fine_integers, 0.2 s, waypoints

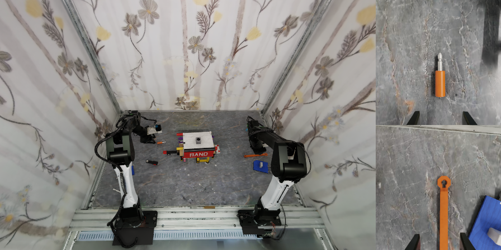R 357 -398 57, 8 -47 -88, -99 -12 -2, 39. L 444 272 53, 7 -50 -86, -99 -14 1, 41. Camera -127 63 893, 64 -2 -77, -1 -100 1
35688,-39779,5698,20716,-18447,5533,3881,44432,27163,5311,20719,-17913,5515,4139

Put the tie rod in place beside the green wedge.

35135,-40166,5282,20361,-18285,5389,3897,44436,27155,5319,20719,-17920,5524,4174
